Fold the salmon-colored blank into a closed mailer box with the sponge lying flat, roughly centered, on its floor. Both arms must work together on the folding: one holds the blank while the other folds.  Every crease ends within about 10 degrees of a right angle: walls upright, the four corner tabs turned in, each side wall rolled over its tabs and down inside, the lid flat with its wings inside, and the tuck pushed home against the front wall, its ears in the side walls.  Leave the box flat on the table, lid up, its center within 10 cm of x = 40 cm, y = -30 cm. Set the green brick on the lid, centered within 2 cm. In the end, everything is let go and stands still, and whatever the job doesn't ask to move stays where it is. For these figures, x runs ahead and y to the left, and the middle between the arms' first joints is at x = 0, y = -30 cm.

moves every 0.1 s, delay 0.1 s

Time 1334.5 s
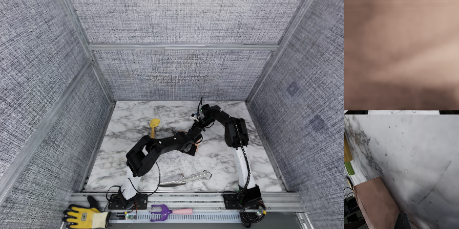C550 R531716386427565479564576514000 L522717354511595530594500465078

R499493499
hold
R501503499
R501502499
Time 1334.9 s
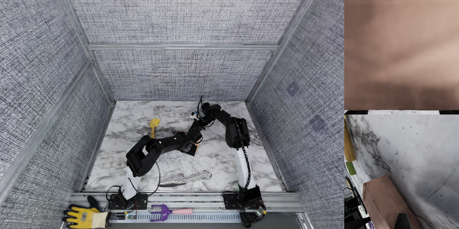C550 R530713386428566480564575516000 L522717354511595530594500465078

R500502499
hold
hold
hold
hold
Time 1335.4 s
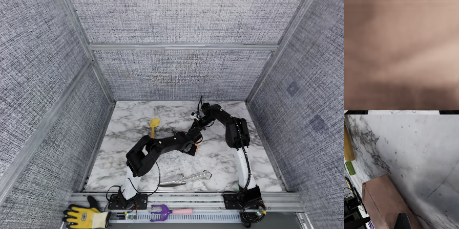C550 R530713386428566480565575515000 L522717354511595530594500465078

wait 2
R506498509 L497492495
R512495517 L496483490
R520496517 L494470490
R528503508 L495459491
